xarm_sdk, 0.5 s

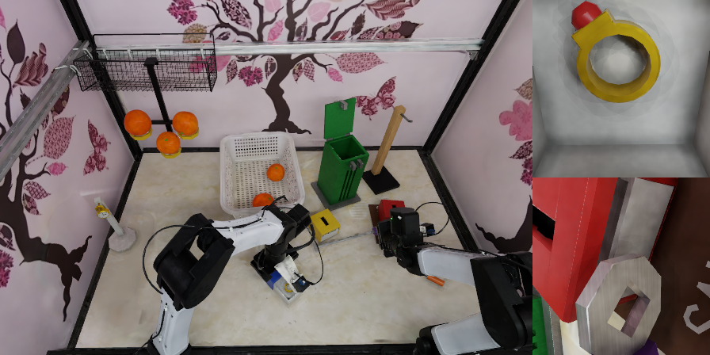R 348 -284 52, 73 -7 -68, -68 -21 -70, 24. L 237 54 32, -1 2 -100, -63 77 3, 72. Camera -139 77 873, 65 -1 -76, -2 -100 -1
right.set_servo_cartesian([348.1, -284.4, 52.3, -134.1, -11.6, -84.3])
right.set_gripper_position(216)
left.set_servo_cartesian([237.2, 53.6, 31.9, 178.6, 0.4, -140.7])
left.set_gripper_position(651)

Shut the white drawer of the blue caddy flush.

right.set_servo_cartesian([348.4, -284.4, 52.5, -134.1, -11.6, -84.4])
right.set_gripper_position(0)
left.set_servo_cartesian([241.0, 47.6, 41.0, 180.0, 0.3, -116.6])
left.set_gripper_position(555)
